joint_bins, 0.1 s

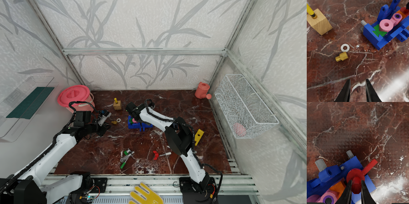R joints 46 128 107 -60 31 73, 384 -27 79, 46 -26 -85, -49 -87 0, 14. L joints -4 68 43 -28 20 25, 305 230 126, 55 -38 -75, -57 -82 -1, 21. Camera -53 -57 797, 64 0 -77, 0 -100 0

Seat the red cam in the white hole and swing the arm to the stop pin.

128 128 127 129 128 128 0 128 128 128 128 128 128 56
